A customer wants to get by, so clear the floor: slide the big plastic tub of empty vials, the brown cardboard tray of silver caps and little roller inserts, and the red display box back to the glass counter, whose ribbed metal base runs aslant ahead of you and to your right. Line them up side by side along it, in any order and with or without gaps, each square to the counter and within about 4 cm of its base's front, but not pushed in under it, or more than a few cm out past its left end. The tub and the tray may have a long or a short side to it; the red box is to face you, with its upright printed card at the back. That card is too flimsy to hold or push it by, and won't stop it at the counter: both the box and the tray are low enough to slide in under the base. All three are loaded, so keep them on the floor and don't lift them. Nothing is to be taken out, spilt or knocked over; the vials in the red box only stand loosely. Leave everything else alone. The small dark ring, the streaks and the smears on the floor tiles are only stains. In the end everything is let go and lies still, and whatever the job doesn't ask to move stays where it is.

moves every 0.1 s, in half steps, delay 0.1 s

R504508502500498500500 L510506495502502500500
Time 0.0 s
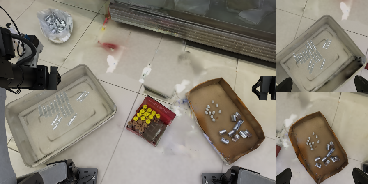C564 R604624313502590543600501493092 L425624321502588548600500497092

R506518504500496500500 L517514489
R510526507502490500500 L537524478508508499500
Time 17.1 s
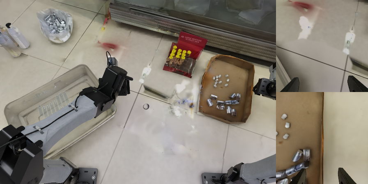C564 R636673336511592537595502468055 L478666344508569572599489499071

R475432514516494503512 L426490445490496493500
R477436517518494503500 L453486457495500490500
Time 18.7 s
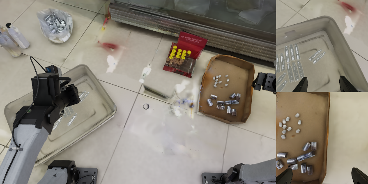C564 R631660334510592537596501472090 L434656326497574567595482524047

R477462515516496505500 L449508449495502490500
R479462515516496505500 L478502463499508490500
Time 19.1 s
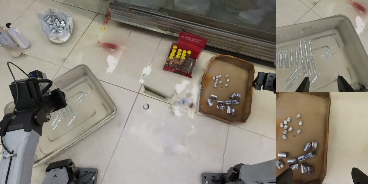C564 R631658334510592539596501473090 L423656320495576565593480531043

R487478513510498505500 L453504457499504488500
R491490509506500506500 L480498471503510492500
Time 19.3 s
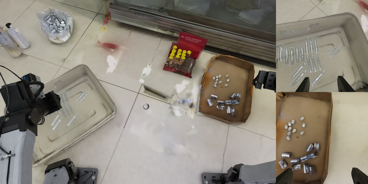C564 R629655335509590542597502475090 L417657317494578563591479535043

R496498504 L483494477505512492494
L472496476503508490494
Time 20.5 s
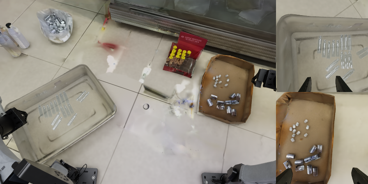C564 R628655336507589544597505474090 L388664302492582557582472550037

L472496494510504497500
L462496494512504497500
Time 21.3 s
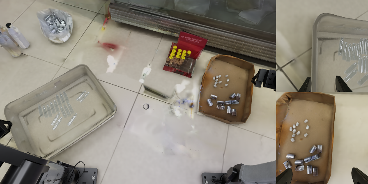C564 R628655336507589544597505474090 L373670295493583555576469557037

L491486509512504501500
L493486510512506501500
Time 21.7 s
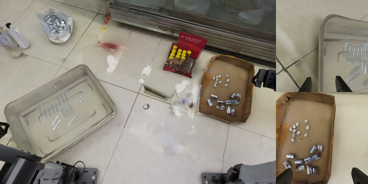C564 R628655336507589544597505474090 L370671294493583555575468558037

L493486512512504501500
L499482514512506501500
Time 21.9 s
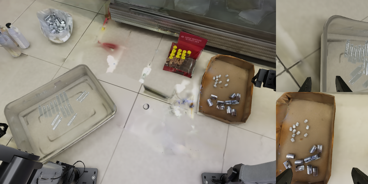C564 R628655336507589544597505474090 L368672293493583555575468558037

L503480514512506501500
L505480516512506501500
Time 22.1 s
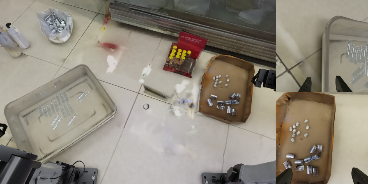C564 R628655336507589544597505474090 L367672293492583555575468559037

L507480516512506501500
L509482515512506501500
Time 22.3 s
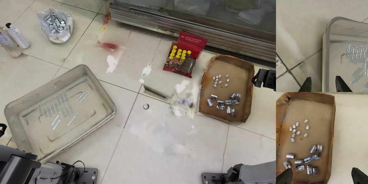C564 R628655336507589544597505474090 L367672293492583555575468558037

L509480515512506501500
L509482513510504501500
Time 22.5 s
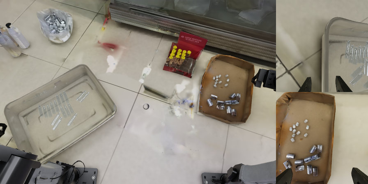C564 R628655336507589544597505474090 L367672293493582556575467557037

L507486510506502502500
L504488506
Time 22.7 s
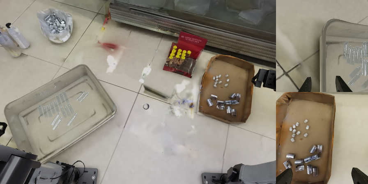C564 R628655336507589544597505474090 L368671294494581558575466556037

L502490504
L502492502
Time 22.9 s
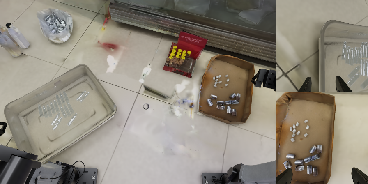C564 R628655336507589544597505474090 L368671295494580559576465555037

L502496502
hold
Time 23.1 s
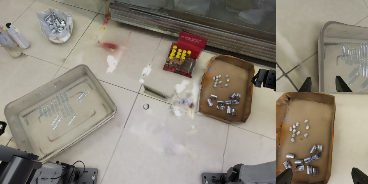C564 R628655336507589544597505474090 L368670295493580559576466555037

hold
hold
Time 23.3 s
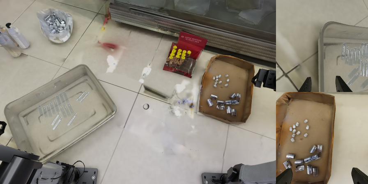C564 R628655336507589544597505474090 L368670295493580559576466555037

hold
L500512506
L499524512
L499542522
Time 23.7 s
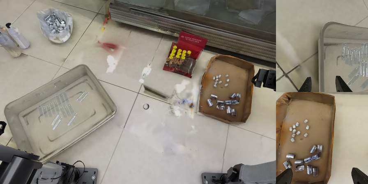C564 R628655336507589544597505474090 L367669295492580560576467555037

L510560525498500494500
L519574521495500486500
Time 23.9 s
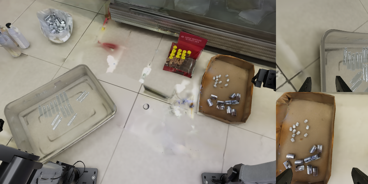C564 R628655336507589544597505474090 L365669298488578562578469554037

L523572511493498482500
L518566507491498485500
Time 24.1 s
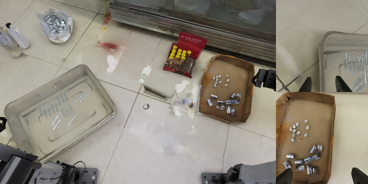C564 R628655336507589544597505474090 L365672300489578562578469554037

L516560507491498489500
L518558507493498488500
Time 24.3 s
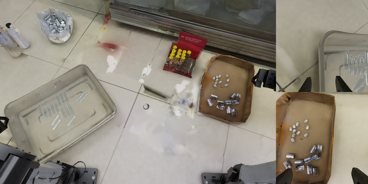C564 R628655336507589544597505474090 L365674301489578562578468554037

L520558503493498486500
L520558501493498486500
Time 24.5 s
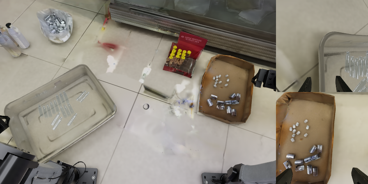C564 R628655336507589544597505474090 L365676302489578562578468554037

L518558503491498489500
L520556503491500489500
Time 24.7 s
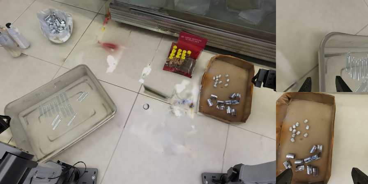C564 R628655336507589544597505474090 L365677303489578562578468554037

L520552499491500489500
L520546495493500488500
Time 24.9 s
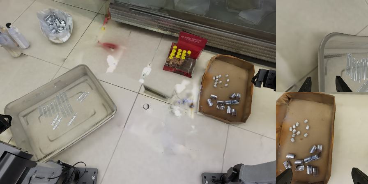C564 R628655336507589544597505474090 L365678304489578562578468554037

L520542493493498488500
L520542493493500488500
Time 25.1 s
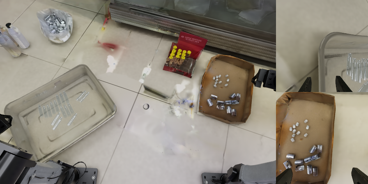C564 R628655336507589544597505474090 L365679304489578561578468554037

L520540493493500490500
L520540493493500490500
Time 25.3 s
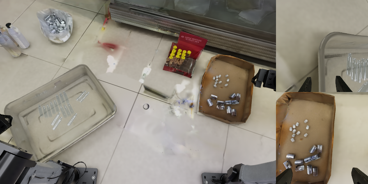C564 R628655336507589544597505474090 L365679304490578561577468554037

L516532495494500492500
L508518498496500496500
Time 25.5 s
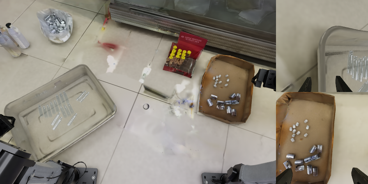C564 R628655336507589544597505474090 L367682303492580560577466555037

L502508498
hold
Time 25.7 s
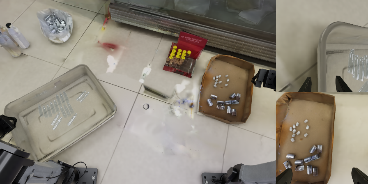C564 R628655336507589544597505474090 L367683303493580559576466555037

hold
hold
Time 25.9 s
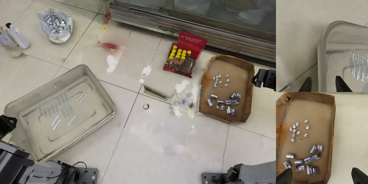C564 R628655336507589544597505474090 L367684303493580559576466555037

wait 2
L500500500500500500463
L500500500500500500463
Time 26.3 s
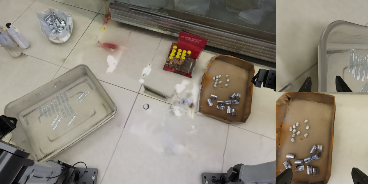C564 R628655336507589544597505474090 L367684303493580559576466555025

L500500500500500500487
L500500500500498498494
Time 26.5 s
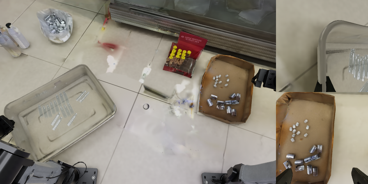C564 R628655336507589544597505474090 L367684303493580559577467555006

L500500500500498498494
L500500500500498498494
L513500509
L523500517500494498494
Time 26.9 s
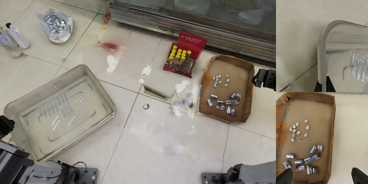C564 R628655336507589544597505474090 L367684303493581559577467555007

L548500531500488498494
L571500542502482496494
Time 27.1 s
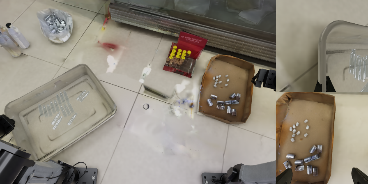C564 R628655336507589544597505474090 L368684305491580559577468556007

L562500532500484494494
L564500528499482492494
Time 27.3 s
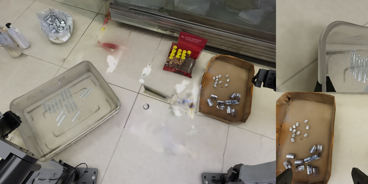C564 R628655336507589544597505474090 L373684309488580559576469557007

L566500530499480492494
L572500534499478492494
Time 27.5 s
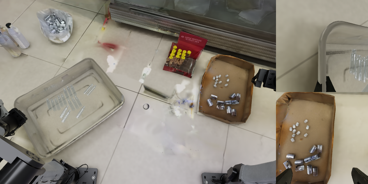C564 R628655336507589544597505474090 L378684311486580558574469560007

L574500535499476492494
L574500535499474492494
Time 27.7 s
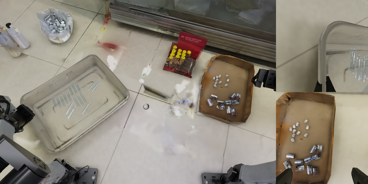C564 R628655336507589544597505474090 L384684315485580558572469562007

L570500532499474492494
L570500532501472492494
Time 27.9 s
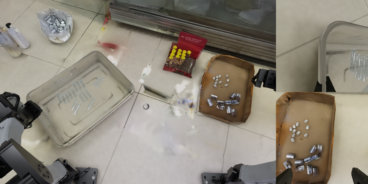C564 R628655336507589544597505474090 L390684319483580557570469565007

L570500532502472494494
L568500530502472494494
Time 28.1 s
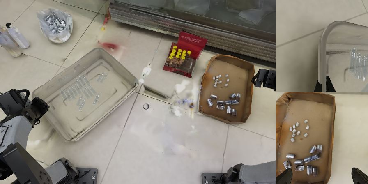C564 R628655336507589544597505474090 L396684322480581556567470568007

L568500528502472494494
L568500530502472494494
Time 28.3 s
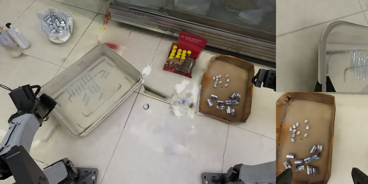C564 R628655336507589544597505474090 L402684325478581555564470571007

L564500530502472494494
L566500534502472494494
